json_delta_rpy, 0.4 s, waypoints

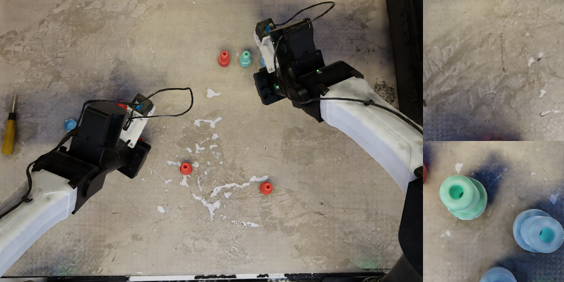R 441 -121 37, 41 17 -90, 37 -93 -1, 16. L 312 159 19, 38 -25 -89, -54 -84 0, 43. Camera 155 11 752, 21 -1 -98, -2 -100 1

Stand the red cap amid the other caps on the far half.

{"right": {"position": {"x": -3.1, "y": -0.7, "z": -0.4}, "rotation": {"roll": -0.5, "pitch": 0.8, "yaw": 0.0}, "grip": 0.04}, "left": {"position": {"x": 0.3, "y": -0.9, "z": 25.5}, "rotation": {"roll": 0.0, "pitch": 0.2, "yaw": -0.1}, "grip": 0.18}}
